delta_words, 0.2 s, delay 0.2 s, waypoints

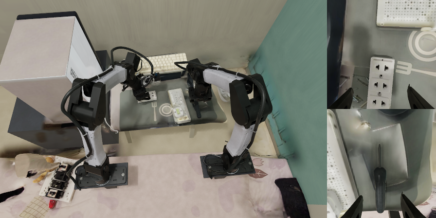R 155 813 530, 5 99 11, 99 -6 9, 52. L -104 801 582, 39 90 20, 26 10 -96, 76. Camera 869, -2 86 51, 100 2 0

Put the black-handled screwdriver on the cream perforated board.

R down 6 near 3 tipnear 1 tipright 1 close 6 L left 1 down 1 near 1 cw 2 tipright 1 open 1
